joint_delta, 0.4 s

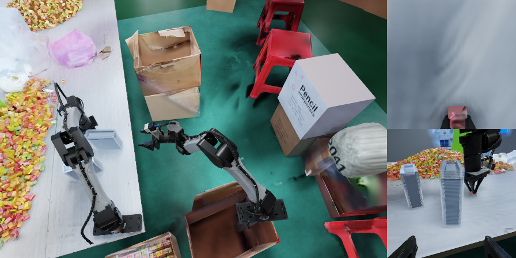R joints 45 146 89 55 -40 0, 368 207 98, 9 100 -3, 100 -9 -2, 70. L joints 21 144 123 -61 -1 -7, 483 497 15, 13 7 -99, 47 -88 0, 15. Camera -146 -20 990, 52 -3 -86, -9 -100 -2

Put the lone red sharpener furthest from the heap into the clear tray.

R500500500500500500501 L499485517469499498494
